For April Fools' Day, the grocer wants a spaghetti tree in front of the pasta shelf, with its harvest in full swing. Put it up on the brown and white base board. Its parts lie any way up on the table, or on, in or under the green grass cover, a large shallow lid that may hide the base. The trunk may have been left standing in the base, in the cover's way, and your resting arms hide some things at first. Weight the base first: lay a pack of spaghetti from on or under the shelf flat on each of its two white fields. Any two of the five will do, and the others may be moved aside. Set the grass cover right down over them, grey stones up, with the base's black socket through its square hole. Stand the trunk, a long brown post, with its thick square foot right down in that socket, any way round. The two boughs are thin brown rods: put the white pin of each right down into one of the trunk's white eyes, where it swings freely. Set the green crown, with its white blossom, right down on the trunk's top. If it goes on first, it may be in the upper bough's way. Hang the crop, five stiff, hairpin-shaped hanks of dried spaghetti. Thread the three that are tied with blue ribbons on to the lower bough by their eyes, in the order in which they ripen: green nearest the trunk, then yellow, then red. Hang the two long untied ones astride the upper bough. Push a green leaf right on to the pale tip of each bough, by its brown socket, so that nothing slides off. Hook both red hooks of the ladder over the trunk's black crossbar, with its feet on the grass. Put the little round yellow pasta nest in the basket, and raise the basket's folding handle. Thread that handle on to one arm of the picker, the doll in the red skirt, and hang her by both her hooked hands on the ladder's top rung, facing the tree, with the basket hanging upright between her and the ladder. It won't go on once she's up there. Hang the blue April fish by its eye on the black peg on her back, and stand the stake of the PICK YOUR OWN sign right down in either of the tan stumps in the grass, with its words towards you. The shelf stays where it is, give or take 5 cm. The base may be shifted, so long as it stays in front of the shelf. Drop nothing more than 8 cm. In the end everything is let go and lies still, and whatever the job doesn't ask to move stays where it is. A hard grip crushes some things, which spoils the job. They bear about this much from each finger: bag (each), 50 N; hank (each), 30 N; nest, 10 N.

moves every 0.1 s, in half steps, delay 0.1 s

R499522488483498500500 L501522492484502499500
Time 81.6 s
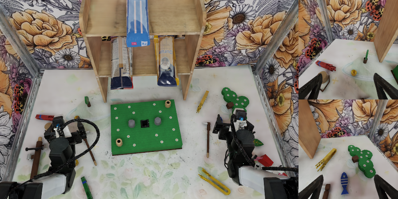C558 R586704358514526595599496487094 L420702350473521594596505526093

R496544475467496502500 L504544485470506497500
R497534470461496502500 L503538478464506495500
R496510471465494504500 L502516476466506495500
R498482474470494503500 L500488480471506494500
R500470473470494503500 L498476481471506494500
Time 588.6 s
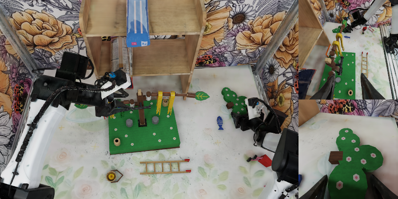C558 R608729378473548584595500531075 L486650340581557516519501402045

R498506501498502497482
R500506500498502497482
R503504500498502497482
R503504498498502497482
R503504498499502498491
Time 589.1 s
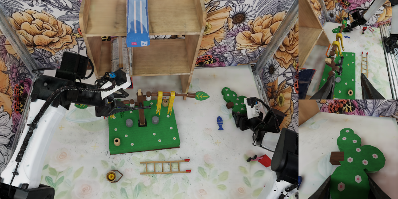C558 R607730379473548584595499530060 L486650340581557516519501402045

R502506496497502500491
R503506498497502500491
R502504496
R502504496
R500504497
R500504497
R500504497
R500504497
R500504497
R500504497
R500504497
R500504497
R500504497
R500504497
R498486494496498501490 L504498505514502502539
R496470488493498500490 L507496510528504504539
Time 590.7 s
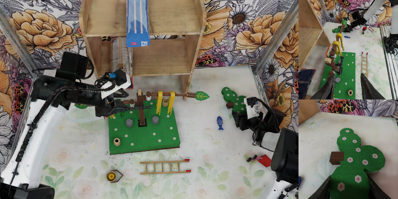C558 R607730379474548584595499530060 L486650340581557516519501402053

R494448492499496496490 L510494513539506506522
R492430496511494492490 L511486514550508507500
R489414506523490488490 L512480506559510508500
R487398512534486485490 L514484499562512509500
R468390497538482481490 L516488495559514508500
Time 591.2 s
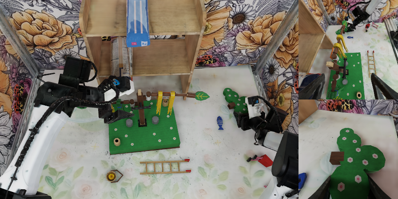C558 R608726377477552582596498529060 L488652340580556522513519403083

R449390478542478479490 L518486497556512508500
R438396471543476478490 L514486502550510507500
R436396471546474475490 L513488500550508507500
R437396470548472474490 L513488500550508507500
R438398467546474475490 L512488499548508507500
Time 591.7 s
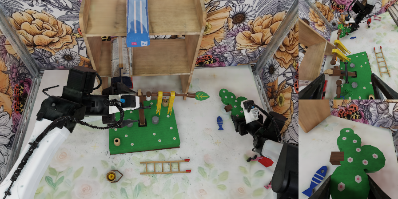C558 R599718368475547585593486535060 L491653337580553528503543410083

R435396466548472474490 L513484500549508506500
R432398463548472474490 L512484499549508506500
R436406465546474475490 L512486499546508505500
R436408461546474475490 L513484498548508507500
R434408459546474475490 L513484498549508506500
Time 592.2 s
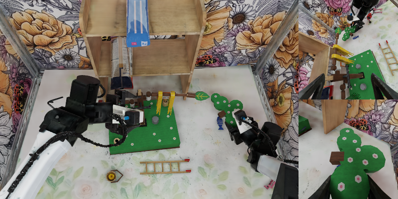C558 R588711358471540587586470542060 L494655335581549533495562422083

R438414461543476478490 L513486498546506505500
R437416460542476476490 L513484498548508504500
R436422455539476476490 L514482499551508504500
R442430456536478478490 L512482499547506502500
R440430453536478478490 L513482498548506504500
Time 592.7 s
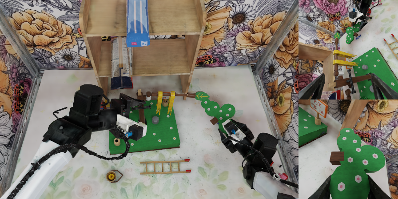C558 R577703347465532588575453546060 L497657332582545537486577437083

R437438450533478478490 L513480498550506503500
R442446453530478480490 L512480499547506502500
R442438453533478478490 L512484496545506504500
R444436455535480476490 L512484496545506504500
R445438456533480478490 L512486496541506502500
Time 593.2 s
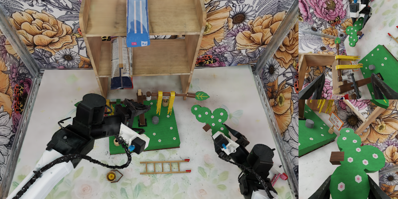C558 R567695338460524588563437546060 L500658329583539539479587456083

R449438466533482480490 L512488493540506503500
R457444472532484483490 L511490492540506503500
R454446475531484484490 L512494489531506502500
R452440473534484485490 L509496488523504500500
R452432476536482485490 L505490496519500498500
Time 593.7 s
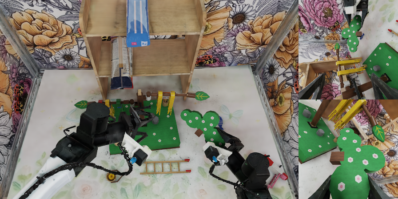C558 R557688331454517587550424542060 L503661326585536539473592472083

R452428479536482485490 L502486499515498496500
R452428483535482486490 L498482504512496496500
R450422483536480488490 L498480507510496497500
R443406488540478490490 L499482506510496497500
R440396490544478492490 L499482506510496497500
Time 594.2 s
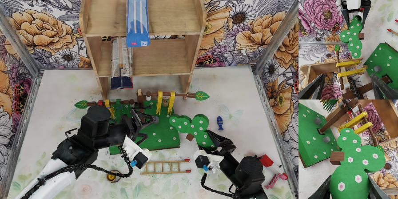C558 R548685327446515583537416539060 L503662325585536539472593475083

R444398492542480493490 L499482506508496497500
R458408494539484498490 L500488503506498498500
R465412496536486501490 L500496503
R468410497534486502490
R466406495535486504490
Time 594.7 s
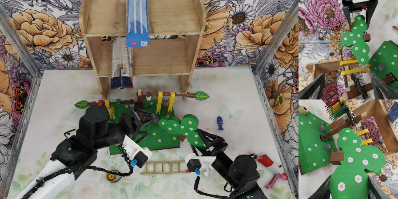C558 R540681326440513579526410535060 L503659325585533541474594479083

R469406496535486506490
R476418495532490506490
R478420494529488508490
R474416492530488510490
R471414492528486511490
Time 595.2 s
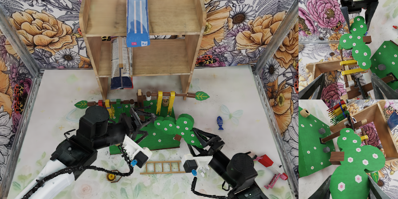C558 R537678325438512577522408533060 L503659325585533542474594479083

R470416490528486511490
R478416494528488511490
R484418495527490512490
R486420495527490512490
R488422494527490512490
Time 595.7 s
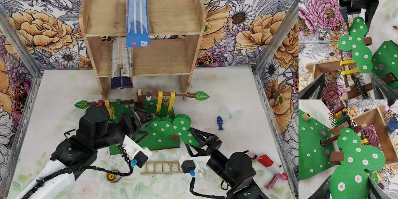C558 R535677325436512575521408533060 L503659325585533541474594479083

R488424494527490512490
R488424494527492512490
R487428492524492512490
R490442493520492510490
R492460493515494506490
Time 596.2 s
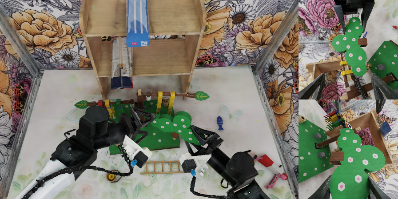C558 R534672325434506575523407527060 L503659325585533541474594479083

R496476495509496506490
R499488498
hold
hold
R503504500
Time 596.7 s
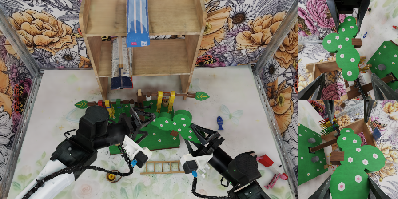C558 R533667324432499573525406522060 L503659325585533541474594479083

R503506500
R501506502
R501506502
R501508502
R501508502
R501506502
R501508502
R501508502 L516500515502496499500
R500506500 L532498529505490496500
R500506500 L533496530505490496500
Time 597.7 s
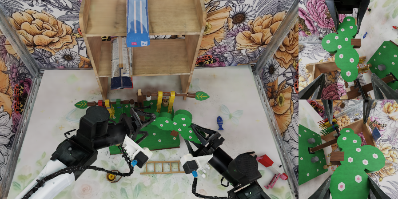C558 R533666324432499573525406522060 L504660325585533541474594479083

R500506500 L535492534506490495500
R500506500 L532482533508492494500
R500506500 L533476530507494492500
R500506500 L530474530507494492500
R500506500 L525472526507494492500
